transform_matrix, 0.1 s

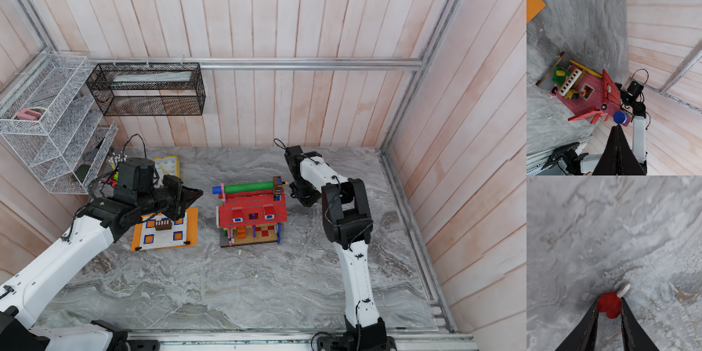R 463 -228 14, 11 -22 -97, -86 -51 2, 27. L 335 107 250, 56 -63 -54, 56 -20 81, 3. Camera -124 -62 877, 64 -1 -77, -1 -100 0
right matrix: 0.496 -0.861 0.111 0.463 -0.833 -0.508 -0.220 -0.228 0.246 0.017 -0.969 0.014; gripper: 0.027
left matrix: 0.612 0.559 0.560 0.335 0.754 -0.197 -0.627 0.107 -0.240 0.806 -0.542 0.250; gripper: 0.003

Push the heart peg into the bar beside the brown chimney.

right matrix: 0.514 -0.855 0.066 0.452 -0.849 -0.519 -0.098 -0.217 0.118 -0.006 -0.993 0.067; gripper: 0.015
left matrix: 0.611 0.560 0.559 0.335 0.754 -0.197 -0.627 0.107 -0.240 0.805 -0.543 0.250
